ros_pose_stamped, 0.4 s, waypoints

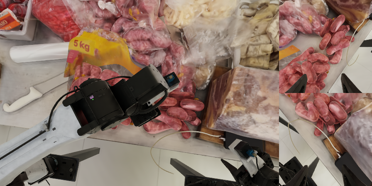R 140 -296 167, 39 44 -81, 76 -65 1, 60. L 255 -23 234, 23 -37 -90, -81 -59 3, 60. Camera 155 -7 777, 22 3 -98, 14 -99 1
right_pose: {position: {x: 0.1398, y: -0.2963, z: 0.1673}, orientation: {x: -0.864, y: -0.399, z: -0.280, w: 0.123}}
right_gripper: {position: 0.0601}
left_pose: {position: {x: 0.2545, y: -0.0226, z: 0.2338}, orientation: {x: 0.871, y: -0.439, z: 0.189, w: 0.114}}
left_gripper: {position: 0.0599}

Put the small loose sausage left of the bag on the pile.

right_pose: {position: {x: 0.1395, y: -0.2960, z: 0.1673}, orientation: {x: -0.867, y: -0.395, z: -0.276, w: 0.123}}
right_gripper: {position: 0.0602}
left_pose: {position: {x: 0.2486, y: 0.0469, z: 0.2391}, orientation: {x: 0.938, y: -0.305, z: 0.158, w: 0.051}}
left_gripper: {position: 0.0604}
